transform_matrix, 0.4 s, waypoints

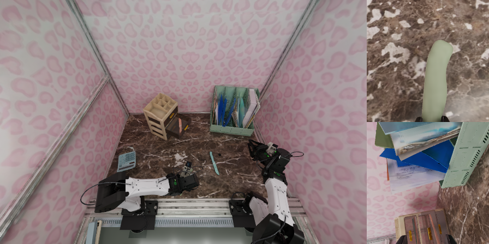R 297 -344 214, 93 26 -25, -25 -6 -97, 33. L 141 38 63, 47 -23 -85, -38 -92 4, 17. Camera -93 40 898, 63 2 -77, 0 -100 -2
right matrix: 0.266 -0.246 0.932 0.297 -0.964 -0.059 0.260 -0.344 -0.009 -0.967 -0.253 0.214; gripper: 0.033
left matrix: 0.798 -0.380 0.468 0.141 -0.306 -0.924 -0.229 0.038 0.519 0.039 -0.854 0.063; gripper: 0.017

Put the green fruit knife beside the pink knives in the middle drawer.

right gripper: 0.034
left matrix: 0.828 -0.316 0.464 0.276 -0.284 -0.949 -0.140 0.059 0.484 -0.016 -0.875 0.165; gripper: 0.000
